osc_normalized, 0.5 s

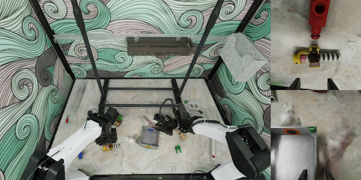R 283 -68 71, 16 70 -70, 98 -22 0, 21. L 193 210 92, 1 -1 -100, 21 -98 1, 37. Camera -52 74 844, 63 -1 -78, -1 -100 1

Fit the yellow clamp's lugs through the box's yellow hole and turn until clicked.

[0.014, 0.114, -0.116, -0.006, 0.013, 0.012, 0.59, -0.003, 0.002, -0.141, 0.013, -0.002, 0.030, 0.22]
